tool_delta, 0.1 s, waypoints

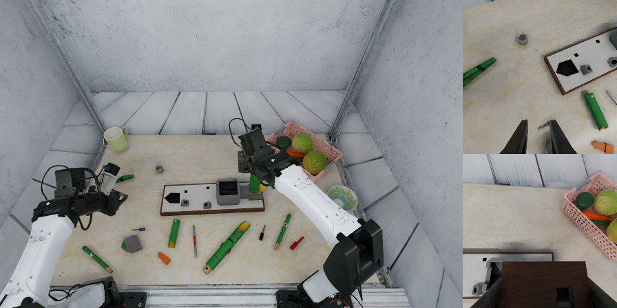R 77 626 514, -1 69 72, 100 -3 4, 70. L -366 691 408, 25 75 62, 93 -1 -37, 25. Camera 881, 0 76 65, 100 0 0

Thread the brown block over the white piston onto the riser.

R497500503500500500458 L501500500500501501501
